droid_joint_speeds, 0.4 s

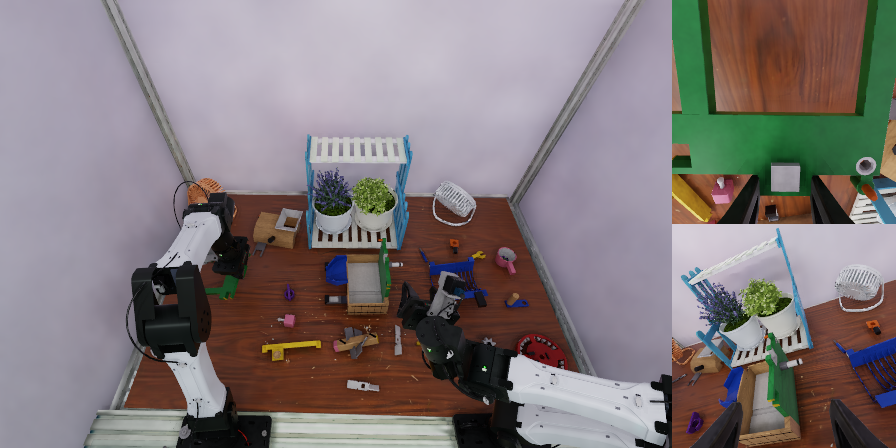R joints 63 56 29 1 57 42, 245 -128 212, 97 7 -23, -1 -94 -34, 64. L joints 5 107 87 -66 6 -80, 367 315 102, 7 -9 -99, 99 -11 8, 36. Camera -115 58 882, 64 0 -77, 0 -100 0

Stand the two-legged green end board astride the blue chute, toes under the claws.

[0.23, 0.99, 0.71, -0.06, -0.08, 0.36, 0.46, -0.18, 0.08, 0.48, -0.28, 0.84, -0.33, 1.00]
